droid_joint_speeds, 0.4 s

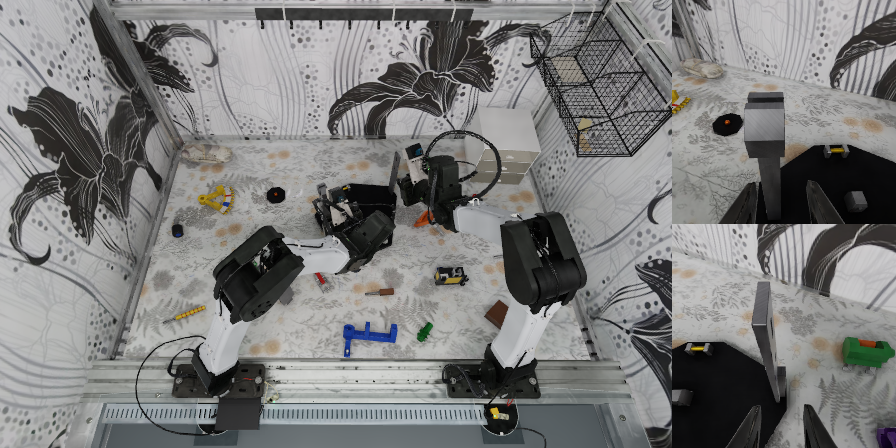R joints 16 108 62 14 -7 -4, 489 -141 118, 77 36 -53, 41 -91 -1, 31. L joints -51 119 70 0 -66 -48, 403 58 112, 89 38 -27, 40 -92 2, 33. Camera -125 39 903, 52 1 -86, 0 -100 -1

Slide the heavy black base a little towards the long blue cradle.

[0.00, 0.00, 0.01, 0.00, 0.00, 0.00, 0.67, 0.00, 0.00, -0.01, 0.01, -0.01, 0.00, 0.62]
